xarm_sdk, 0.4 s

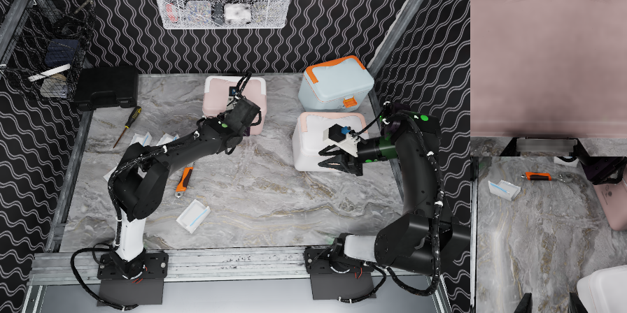R 231 -234 238, 16 75 -64, 98 -21 -1, 31. L 437 -2 130, 75 -5 -66, -6 -100 0, 43. Camera -99 17 897, 46 -2 -89, -3 -100 1
right.set_servo_cartesian([230.7, -234.4, 237.8, -179.2, -50.1, 77.1])
right.set_gripper_position(272)
left.set_servo_cartesian([437.4, -1.5, 129.8, 179.6, -48.5, -3.0])
left.set_gripper_position(378)

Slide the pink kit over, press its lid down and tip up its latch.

right.set_servo_cartesian([230.8, -234.6, 237.7, -179.2, -50.0, 77.2])
right.set_gripper_position(267)
left.set_servo_cartesian([365.9, -47.9, 127.4, 180.5, -48.1, -6.1])
left.set_gripper_position(281)
